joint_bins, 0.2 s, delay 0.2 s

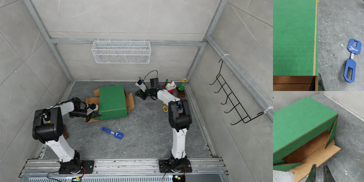R joints 13 119 89 -17 -47 -26, 476 -64 134, 28 82 -50, 89 -42 -18, 11. L joints 9 104 59 -47 61 92, 313 207 83, 12 -87 -49, -99 -15 2, 2. Camera -124 -42 876, 65 -2 -76, -1 -100 2

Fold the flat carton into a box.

125 132 129 120 118 98 6 128 128 128 128 128 128 0
